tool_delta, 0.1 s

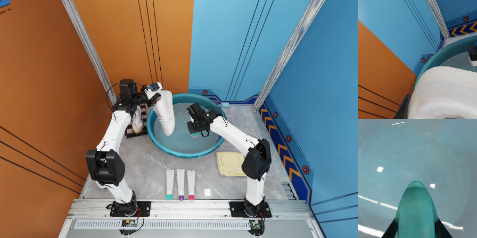R 87 712 520, -14 87 47, 96 -1 29, 44. L -96 507 604, 78 19 60, 43 54 -72, 16. Camera 882, 0 77 64, 100 0 0

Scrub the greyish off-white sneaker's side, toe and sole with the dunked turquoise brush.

R521513447508515499490 L498508518503499499484
